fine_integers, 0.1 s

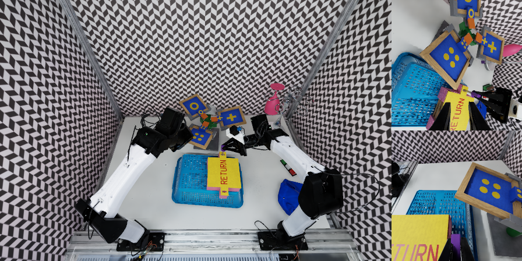R 340 -69 226, 5 90 -44, 100 -6 0, 9. L 330 95 321, 58 -37 -73, 29 -74 61, 24. Camera -107 58 905, 63 1 -78, -1 -100 -1
34029,-6930,22641,-15846,-14944,-9915,943,33019,9469,32118,24196,6375,6756,2392

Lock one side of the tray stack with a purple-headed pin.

33998,-7007,21595,-15967,-14933,-9808,0,33018,9459,32129,24193,6364,6761,2371
